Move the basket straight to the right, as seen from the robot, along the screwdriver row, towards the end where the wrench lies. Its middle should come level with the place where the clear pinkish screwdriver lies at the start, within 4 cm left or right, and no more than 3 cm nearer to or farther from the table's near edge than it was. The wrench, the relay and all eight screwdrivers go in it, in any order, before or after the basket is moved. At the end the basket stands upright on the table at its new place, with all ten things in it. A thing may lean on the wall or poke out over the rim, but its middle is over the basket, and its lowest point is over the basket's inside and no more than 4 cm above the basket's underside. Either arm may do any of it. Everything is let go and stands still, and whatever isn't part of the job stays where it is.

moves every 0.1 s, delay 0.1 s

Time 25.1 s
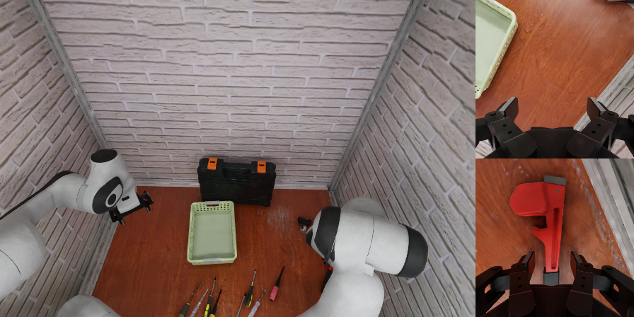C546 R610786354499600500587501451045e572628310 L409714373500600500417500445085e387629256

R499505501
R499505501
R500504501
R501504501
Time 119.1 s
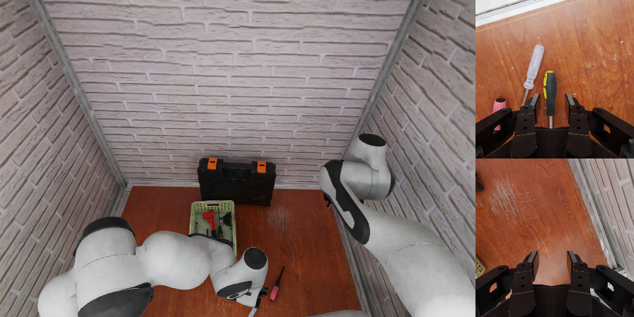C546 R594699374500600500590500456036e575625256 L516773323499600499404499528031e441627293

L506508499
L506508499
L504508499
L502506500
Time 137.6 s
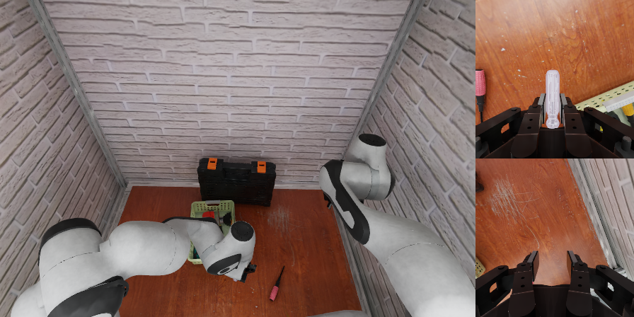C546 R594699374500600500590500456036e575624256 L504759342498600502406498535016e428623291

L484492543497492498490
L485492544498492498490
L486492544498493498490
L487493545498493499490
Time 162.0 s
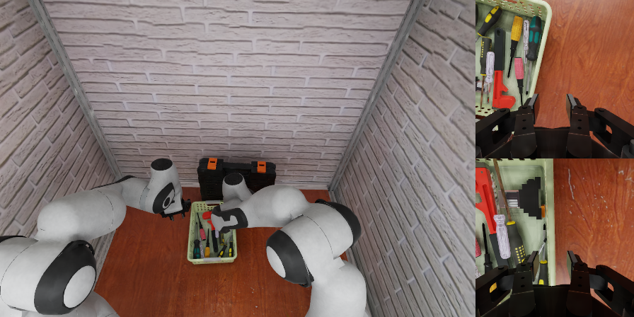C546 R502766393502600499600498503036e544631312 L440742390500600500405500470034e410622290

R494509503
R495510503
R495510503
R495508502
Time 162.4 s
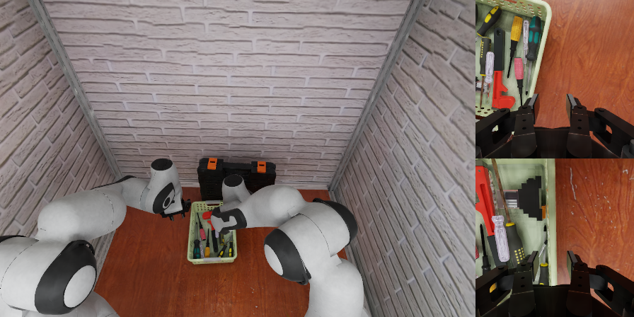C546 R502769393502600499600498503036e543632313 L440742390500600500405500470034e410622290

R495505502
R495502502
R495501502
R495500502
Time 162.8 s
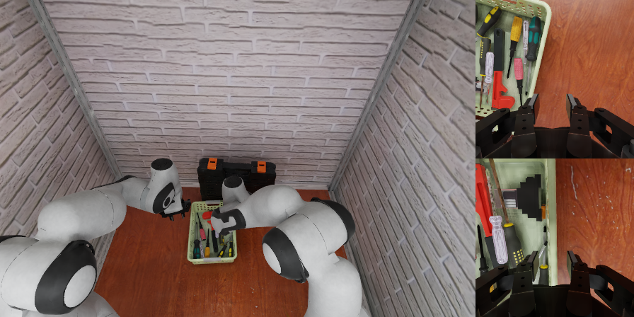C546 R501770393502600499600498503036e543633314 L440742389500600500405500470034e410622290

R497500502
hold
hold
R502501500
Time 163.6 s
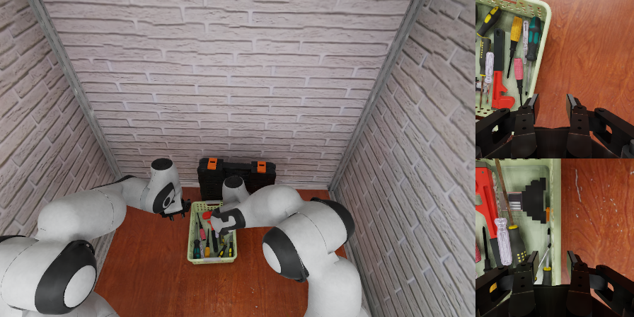C546 R500770394500600500600500504036e543633315 L440742389500600500405500470034e410622290

hold
hold
R500499499500500500464
R501499499500500500464
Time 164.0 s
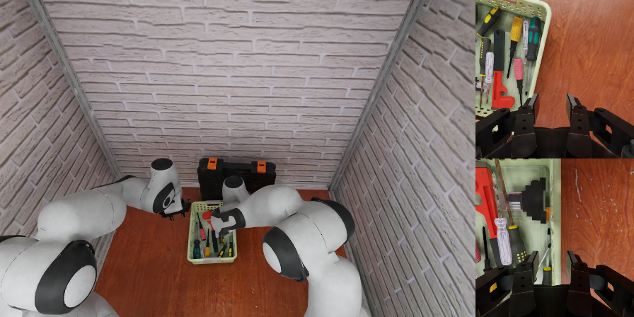C546 R500770394500600500600500504035e543633315 L440742389500600500405500470034e410622290

R501499499500500500465
R501499499500500500480
R499497499500500500490
R499494499500500499490
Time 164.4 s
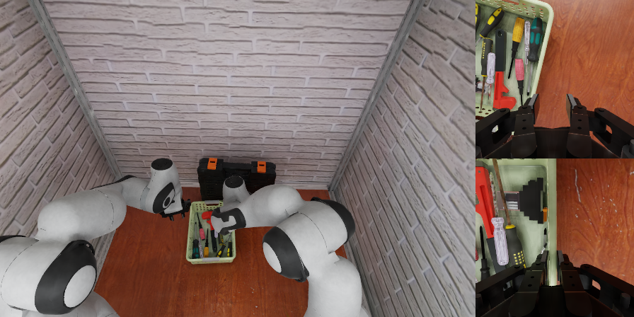C546 R500770394500600500600500504010e543633315 L440742389500600500405500470034e410622290

R513494499500500499490
R526495499
R540495499
R554494498
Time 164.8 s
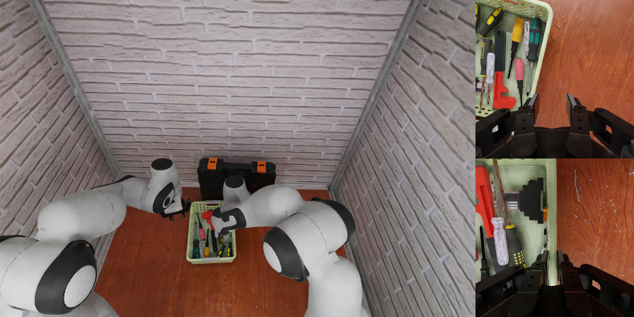C546 R502770394500600500600500504010e544633315 L440742389500600500405500470034e410622290

R562494497
R565494496
R563494494
R559494493
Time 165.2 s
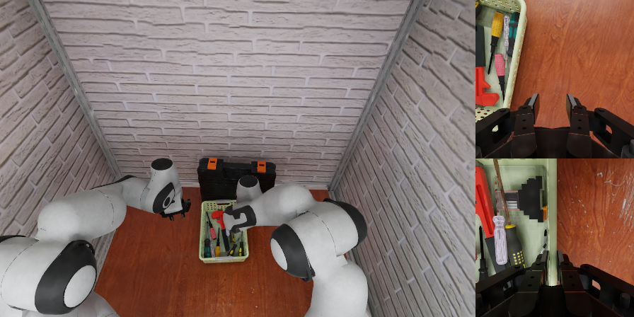C546 R516770395500600500600500504010e548631313 L440742389500600500405500470034e410622290

R557494493
R555494493
R555494494
R556494494
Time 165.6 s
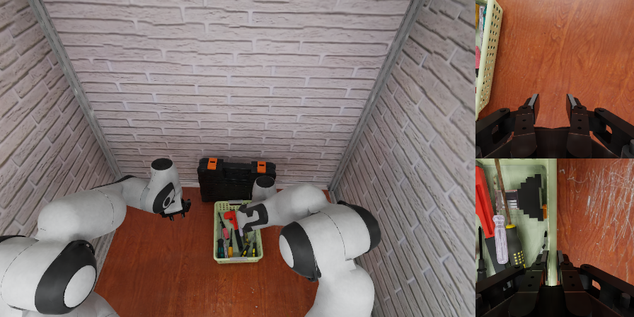C546 R532771395500600500600500504010e553630312 L440742389500600500405500470034e410622290

R552493494
R549493495
R540493495
R532493495
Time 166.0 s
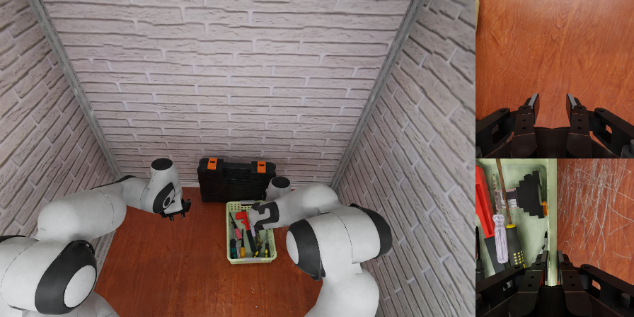C546 R546771394501600499600499504010e557629310 L440742389500600500405500470034e410622290

R520495496
R512497496
R507497496501500501524
R506497496501500500524
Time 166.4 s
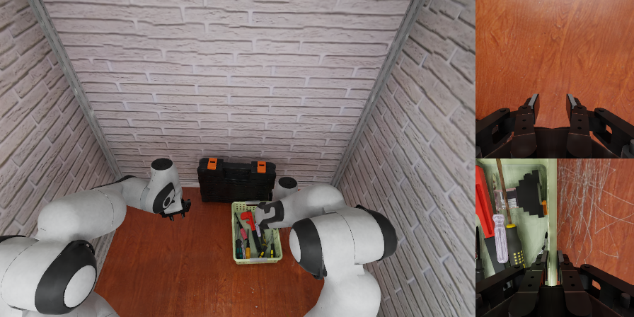C546 R551771394500600499600500504010e558628310 L440742389500600500405500470034e410622290

R506497496501500500524
R505497496500500500515
R504482497
R504467498
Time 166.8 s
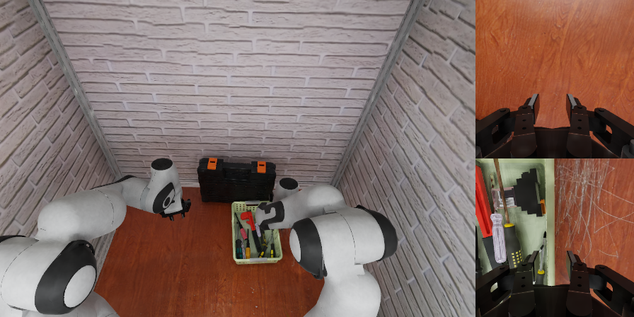C546 R552771393500600500600500504034e559628309 L440742389500600500405500470034e410622290

R503450497500500500540
R503437497500499500540
R503438497500499499540
R504444497500499499538
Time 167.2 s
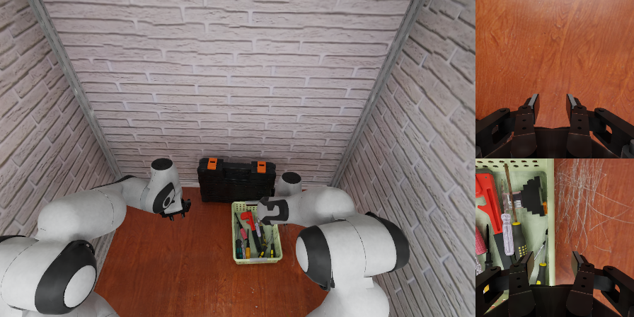C546 R552760394499600500600501503053e561625302 L440742389500600500405500470034e410622290

R504464496499500498525
R505481496499500497513
R506494497498500497500
R506500498498501497500
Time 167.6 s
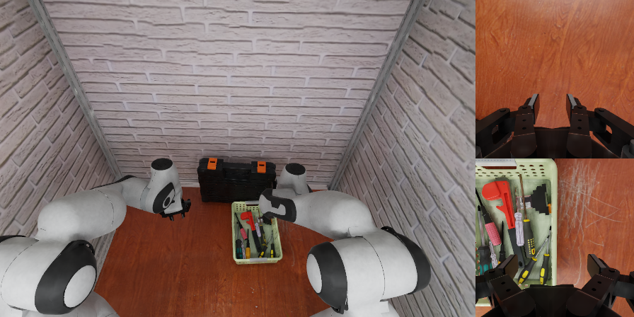C546 R551749393497600502600503504085e563623293 L440742389500600500405500470034e410622290

R506501498498501497500
R506501499498501497500
R504500499499501497500
hold
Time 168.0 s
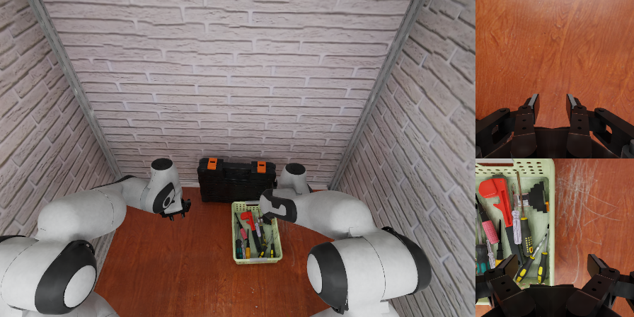C546 R552749393499600500600501505085e563623293 L440742389500600500405500470034e410622290

hold
R498499502
R498499502
R498499502
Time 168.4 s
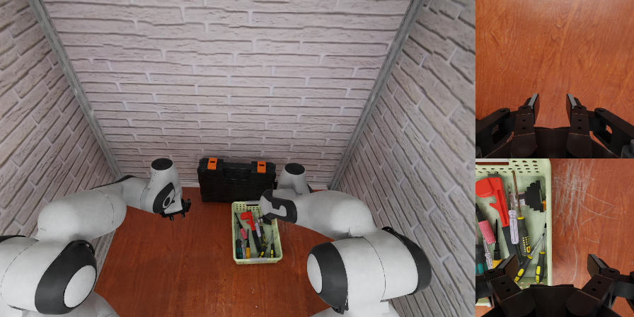C546 R553749392500600500600500504085e563623293 L440742389500600500405500470034e410622290

hold
hold
hold
hold
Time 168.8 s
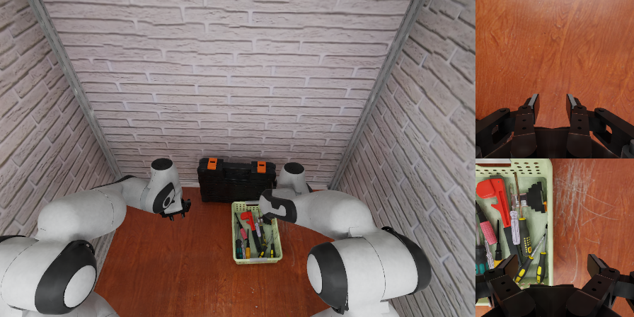C546 R552749393500600500600500504085e563623293 L440742389500600500405500470034e410622290

hold
hold
hold
hold
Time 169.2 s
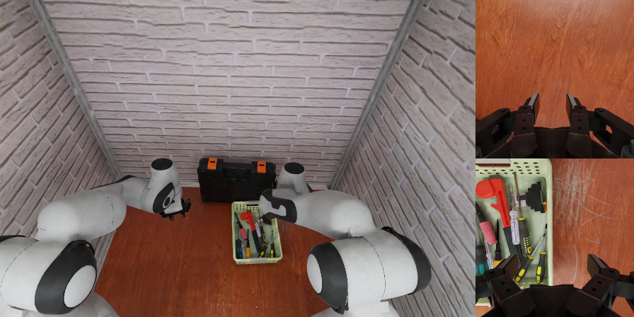C546 R553749393500600500600500504085e563623293 L440742389500600500405500470034e410622290

hold
hold
hold
hold
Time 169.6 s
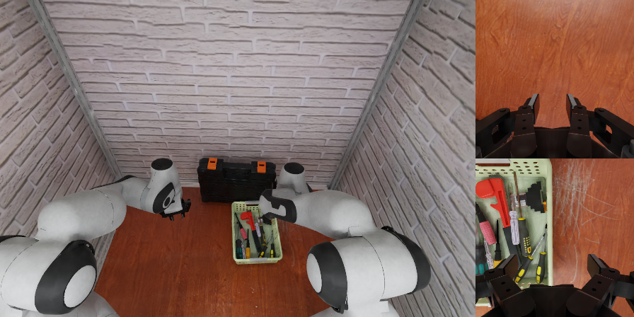C546 R553749393500600500600500504085e563623293 L440742389500600500405500470034e410622290

hold
hold
hold
hold
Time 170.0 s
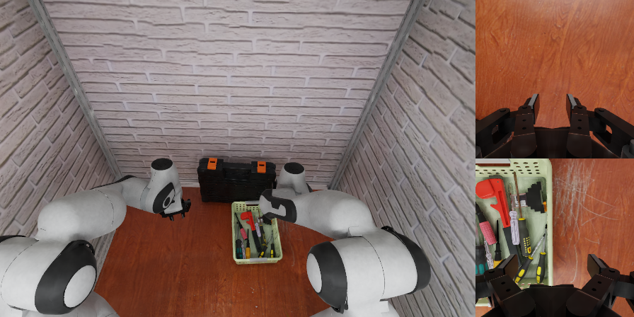C546 R553749393500600500600500504085e563623293 L440742389500600500405500470034e410622290

done
